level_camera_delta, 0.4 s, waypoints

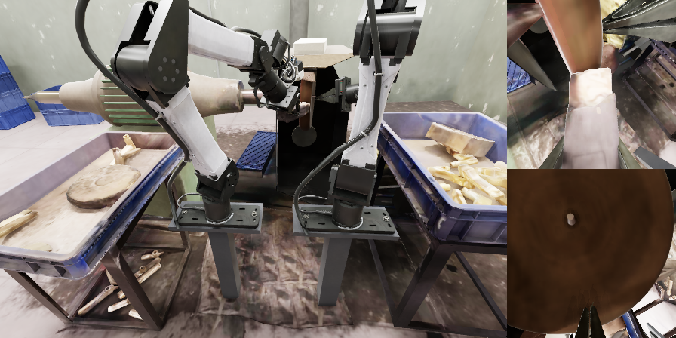R 204 236 776, -81 25 54, 4 93 -38, 0. L 98 246 699, 49 72 49, 72 -2 -69, 41. Camera 762, -3 54 84, 100 6 0

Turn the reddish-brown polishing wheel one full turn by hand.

R458485490502489508500 L503483506505500497459
